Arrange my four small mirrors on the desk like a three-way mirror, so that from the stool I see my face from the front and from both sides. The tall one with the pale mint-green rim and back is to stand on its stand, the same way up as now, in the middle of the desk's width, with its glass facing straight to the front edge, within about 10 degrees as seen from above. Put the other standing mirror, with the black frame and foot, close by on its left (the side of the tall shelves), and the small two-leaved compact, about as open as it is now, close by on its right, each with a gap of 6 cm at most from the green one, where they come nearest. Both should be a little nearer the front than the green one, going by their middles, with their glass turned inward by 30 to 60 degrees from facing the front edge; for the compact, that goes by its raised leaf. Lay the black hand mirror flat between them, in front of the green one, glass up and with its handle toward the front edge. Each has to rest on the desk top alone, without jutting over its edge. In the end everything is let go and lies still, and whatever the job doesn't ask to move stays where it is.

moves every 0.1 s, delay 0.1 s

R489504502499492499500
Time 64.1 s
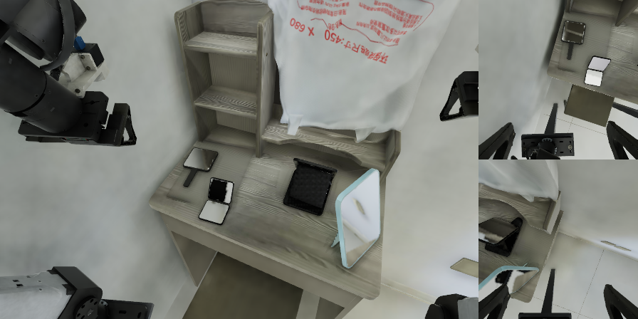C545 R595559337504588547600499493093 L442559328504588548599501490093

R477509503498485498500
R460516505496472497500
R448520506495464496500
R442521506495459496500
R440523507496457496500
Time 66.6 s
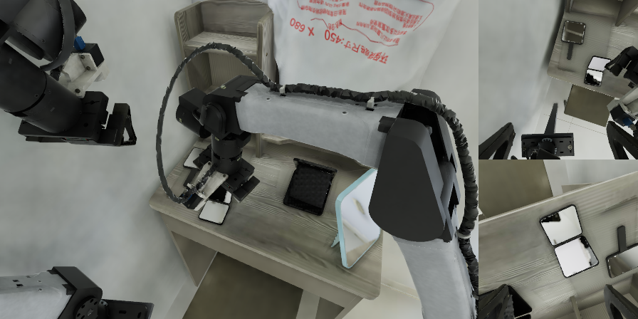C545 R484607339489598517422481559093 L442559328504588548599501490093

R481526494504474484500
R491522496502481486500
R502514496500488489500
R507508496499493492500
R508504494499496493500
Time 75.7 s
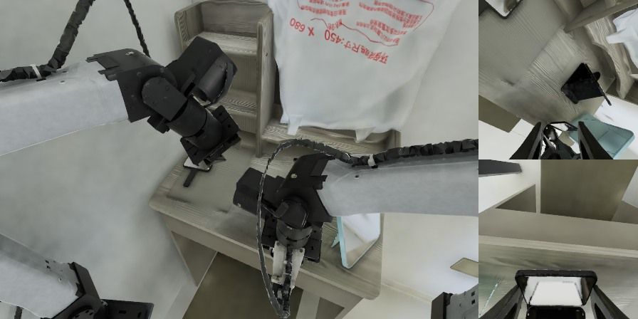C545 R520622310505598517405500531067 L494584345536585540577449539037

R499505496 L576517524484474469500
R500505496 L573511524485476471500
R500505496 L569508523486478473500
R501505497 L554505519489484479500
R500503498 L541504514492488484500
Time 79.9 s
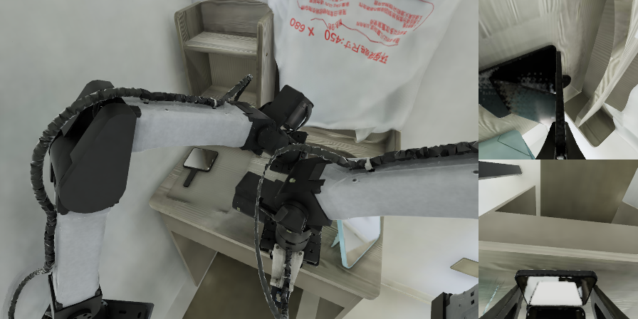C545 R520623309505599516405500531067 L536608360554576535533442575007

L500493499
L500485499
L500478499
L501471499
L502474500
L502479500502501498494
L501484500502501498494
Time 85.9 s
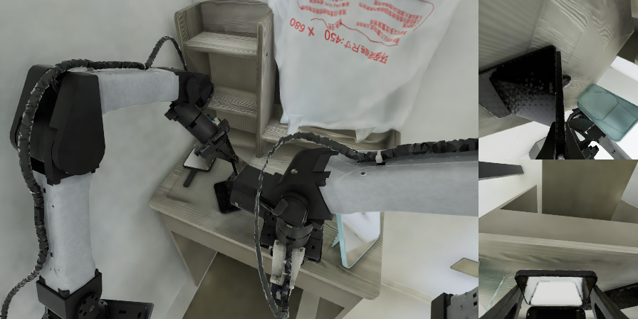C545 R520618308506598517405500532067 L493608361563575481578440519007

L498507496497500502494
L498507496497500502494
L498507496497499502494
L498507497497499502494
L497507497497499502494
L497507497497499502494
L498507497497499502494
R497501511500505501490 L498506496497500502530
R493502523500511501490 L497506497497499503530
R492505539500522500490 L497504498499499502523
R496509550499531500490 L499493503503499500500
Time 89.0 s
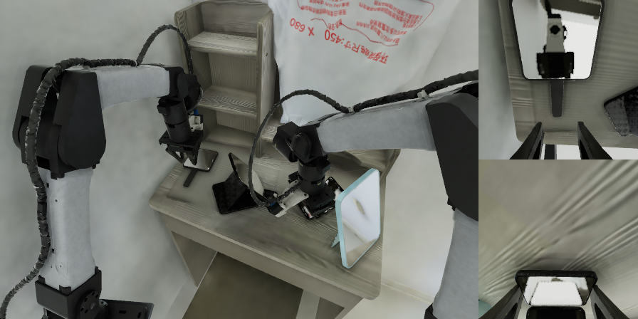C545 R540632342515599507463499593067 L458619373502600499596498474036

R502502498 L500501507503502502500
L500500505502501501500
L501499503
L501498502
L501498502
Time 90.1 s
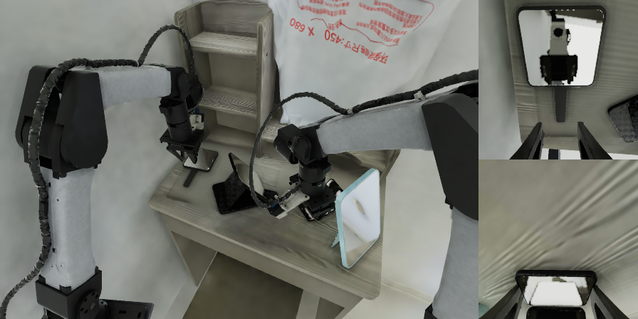C545 R540632342516599507463499593067 L458619375500600501596500472036

hold
hold
R500500499499500500523 L500498499
R500500499499500500523 L500495499
R500500499499500500521 L500499499
L500504498
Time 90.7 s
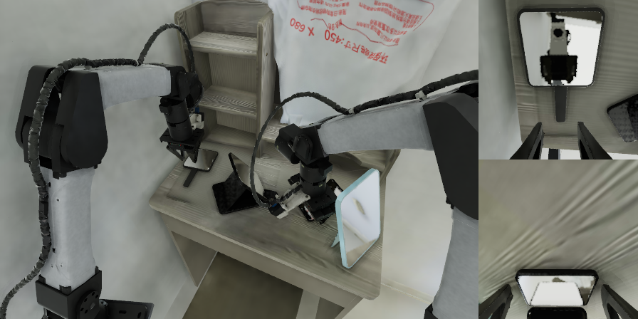C545 R541632342515599507464499593089 L458619375500600502596500472036

R498490499 L500506497
R497481498 L500506497
R493474499499501502500 L500506497
R489468503500502506500 L500506496
R482470509499507515500 L499506496
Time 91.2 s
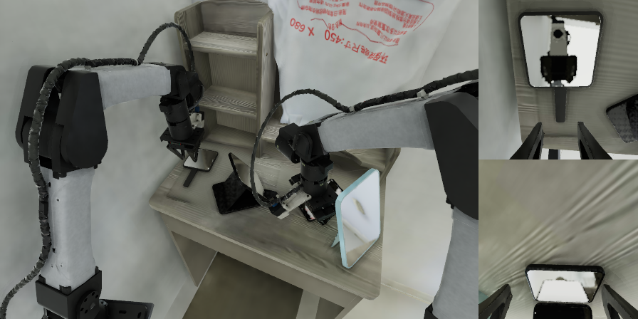C545 R541631341515599503464503593089 L458619376501600502596500472036

R478474512498510523500 L499505496
R474477515496513532493 L499503498
R469479517496514537493
R461478520497513542485
R456477524498511545489
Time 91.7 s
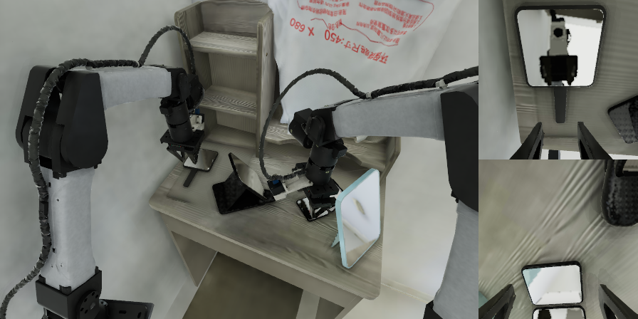C545 R536627343487599494480503598080 L458620375500600501596500472036

R457478523499508543486
R460481520500506540492
R467486514500503531492
R472489511500501525500
R480490511501500517500
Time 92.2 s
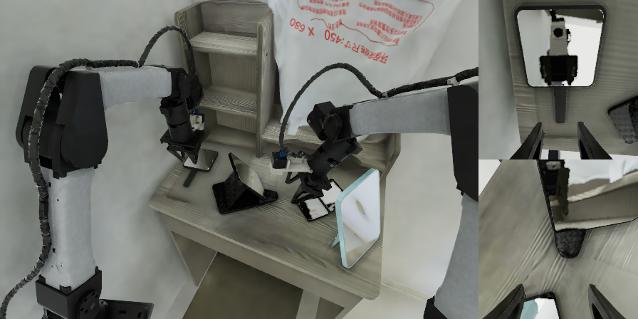C545 R526623348446584494491502600062 L458620375500600501596500472036

R486491509502500511500
R490492507502500507500
R492493506503500505500
R494495505503500504500
R494495505503499503500
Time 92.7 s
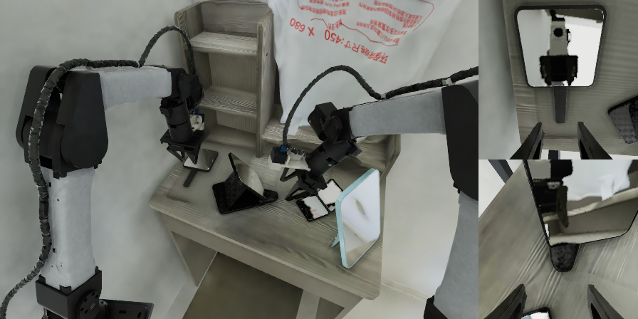C545 R523622350438578494492501600061 L458620375500600501596500472036

R495495505502499502500
R496495504
R497496504
R498496504
R499498503
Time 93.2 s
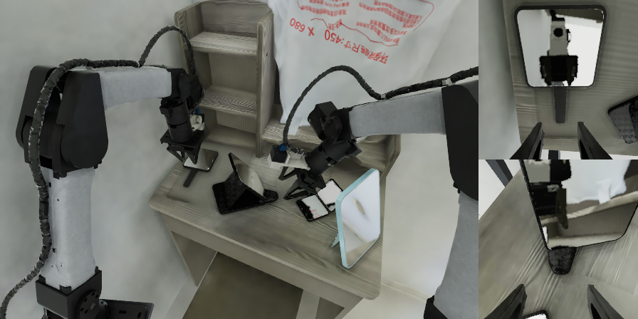C545 R522621350437577495492500600061 L458620375500600501596500472036

hold
hold
hold
hold
hold
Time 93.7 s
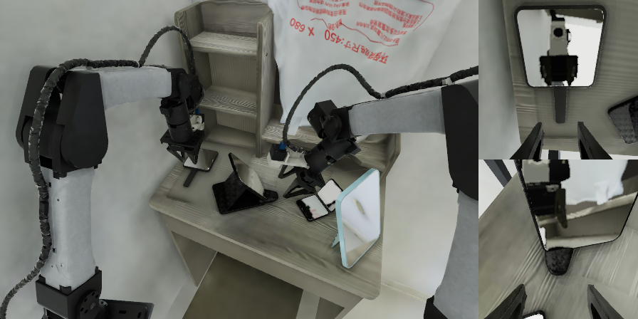C545 R522621351436577495492499600061 L458620375500600501596500472036

hold
L500512499
L500524499
L500531500
L502531504
L503523508503501499500
L503516509504501499500
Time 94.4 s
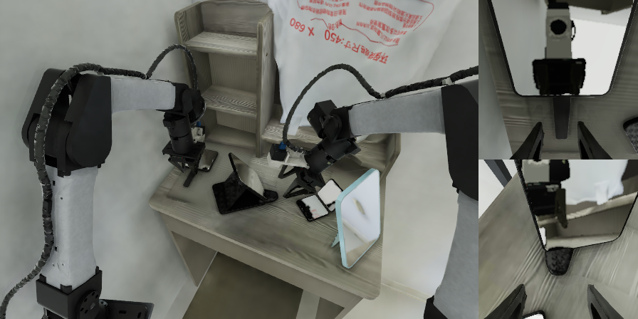C545 R522621351436577495492499600061 L457630372499600497596500472036

L503508509504500499500
L503503507504500499500
L502501505
L502500503
L501500503
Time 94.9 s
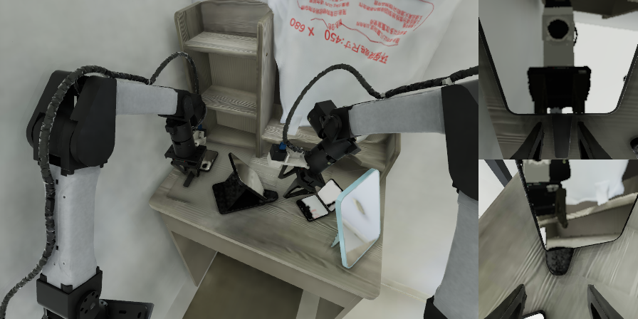C545 R522621351436577495492500600061 L458633374500600500596500472036

L501500502
L501500502
hold
L501500501501500500464
L501500501500500500464
L500500500500500500484
L500500500500500500484
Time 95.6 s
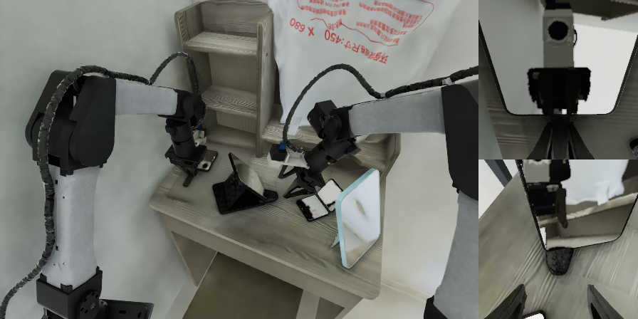C545 R522621351436577495492500600061 L458633374500600501596500472017

L500500500500500500484
L500492499
L500484499
L500477500
L500470501
L501471502
L502474505
L502478505503500499490
L502479506503500499490
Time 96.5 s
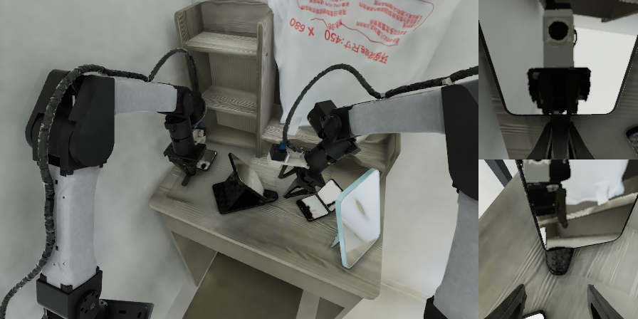C545 R522621351436577495492500600061 L458631373499600498596500472017

L502479507504500498490
L503480508504500498490
L502483506504500498490
L502486504503500499490
L501491502
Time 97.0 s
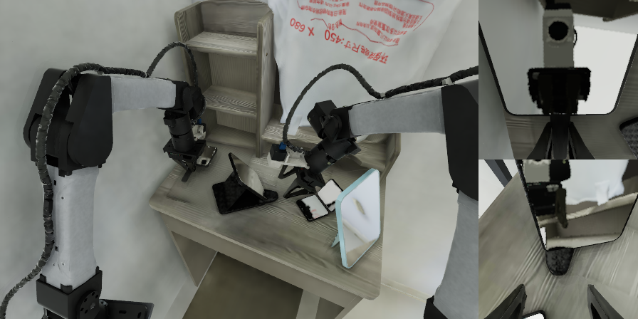C545 R522621351436577495492500600061 L458626374500600500596500472017

L500497501
hold
L500502499
L500502499
L500502499
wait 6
R501498500 L499499488
R503496500500501501500 L499497476500499501490
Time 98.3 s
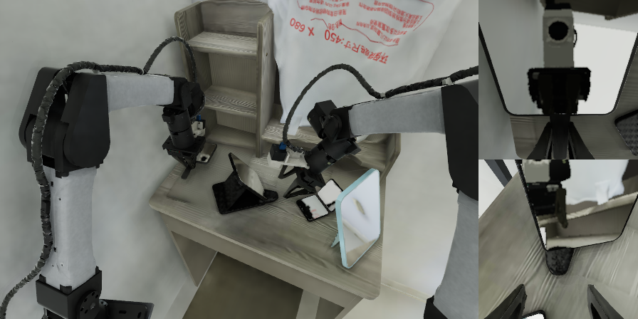C545 R522621351437577495492500600061 L458625374500600501596500472017

R500498500 L500491457501498502490
R497501499 L502484448503497502490
R497501500 L503482442504498501490
R498501500 L503483441505498501490
L504487439504499501490
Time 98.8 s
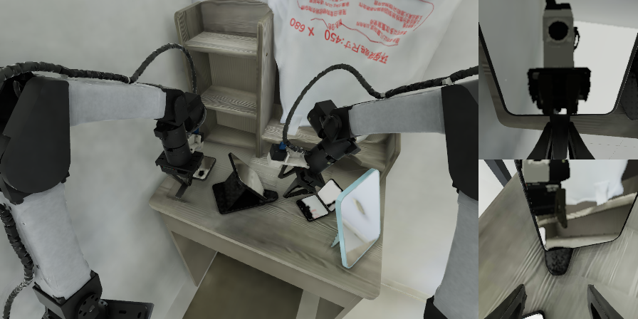C545 R522621351436577495492499600061 L459621353498600501595502470017

L505490438503501501490
R499502499 L509492438501504500490
R499502499 L511493438499506500490
R499502498 L516497440497509499490
R500502497 L520500440495512499490
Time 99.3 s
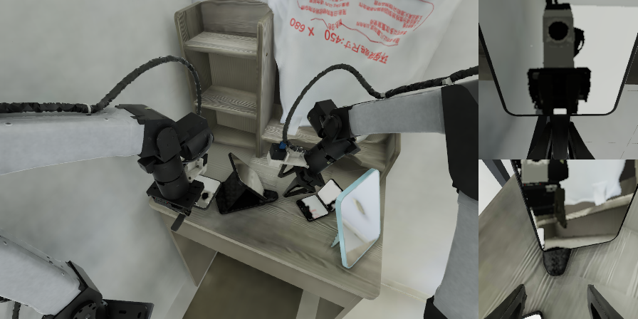C545 R522621352436577496492498600061 L464616327500600505592502460017

R500501497 L525504443495515500490
L529506446495517501490
L532508449496517501490
L533509452496517501490
L537512454497517502490
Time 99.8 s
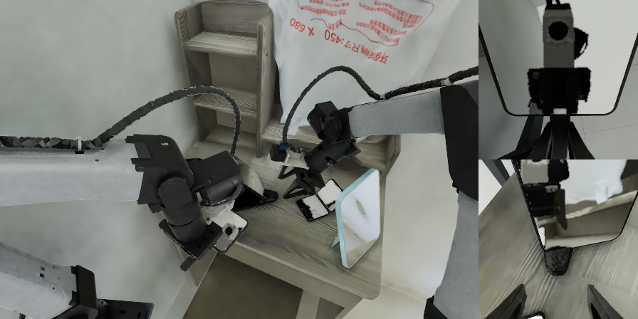C545 R522622351436577496493499600061 L476616304503600502577499436017

L543513455498516502490
L546509460499514500490
L546507465500511499490
L536505476500506499490
L527506483500504500490
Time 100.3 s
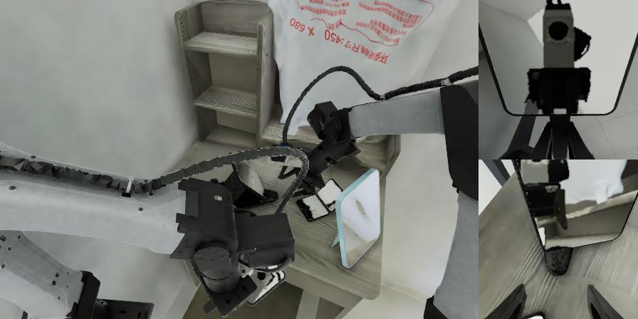C545 R522622351436577496493499600061 L491620285501600500557499418017

L516504492
L510503497
L507502500
L506503500
L505503500
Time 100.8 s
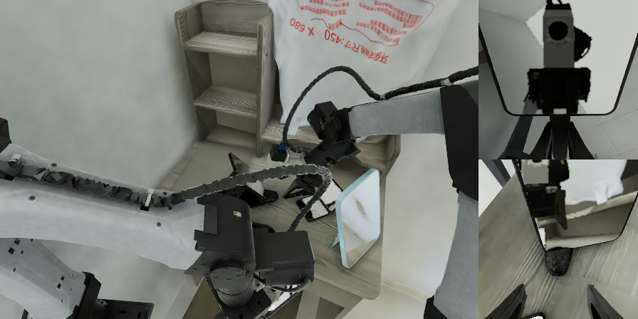C545 R522622351436577496493500600061 L494620283501600500556499417017

L505503501
L505502501
L503501500
hold
hold
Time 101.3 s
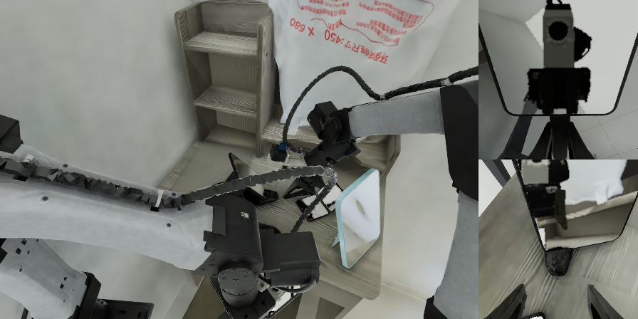C545 R522622351436577496493500600061 L496621283501600500557500418017

hold
R492508500
R484516499
R479522499
R479527501
R484527504
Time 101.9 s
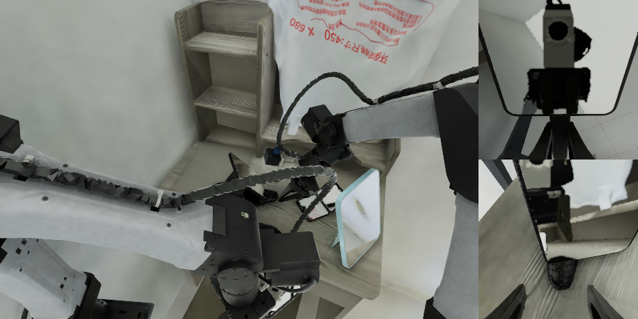C545 R517624349435576495491499600061 L496621283501600500557500418017

R489526505499503498500
R493519505500503498500
R497515505500502498500
R500513504500502498500
R501513504499502497500
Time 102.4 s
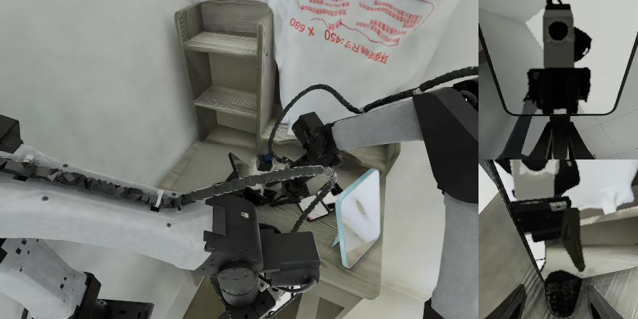C545 R513628349434575496492499600061 L496621283501600500557500418017

R502514503499502497500
R502513503499501497500
R502511502
R501507501
R500502502
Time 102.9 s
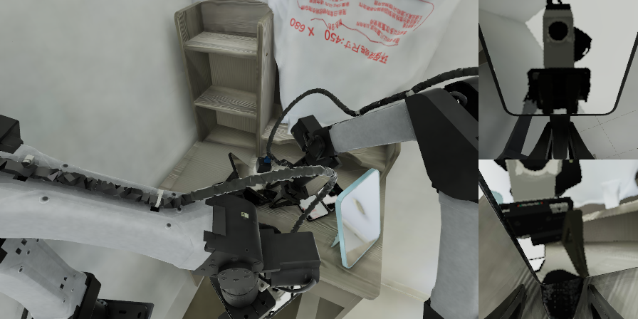C545 R514631350436577495493500600061 L496621283501600500557500418017

hold
hold
hold
hold
R499499501500500500460
R499499501500500500460
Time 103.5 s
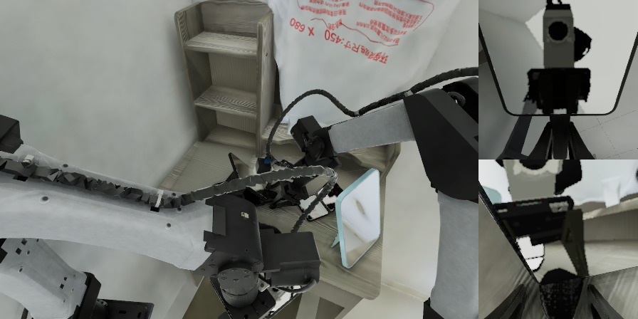C545 R514631350436577496493500600052 L496621283501600500557500418017

R499499501500500500460
R499499501500500500462
R499499501500500501462
R500499500500500501462
R500491500
